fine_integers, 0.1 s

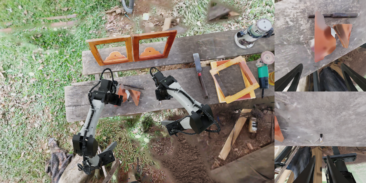R 219 -246 100, -20 6 -98, -27 -96 -1, 28. L 335 45 95, -5 -27 -96, -60 -76 25, 94. Camera 154 -36 1093, 17 -7 -98, -38 -92 0
21850,-24648,9970,-30609,4210,3252,2822,33469,4515,9540,27117,-9159,620,9400

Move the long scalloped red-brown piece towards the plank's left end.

21891,-24794,10039,-30671,4219,3244,2928,33683,2523,9598,26258,-9709,643,9400
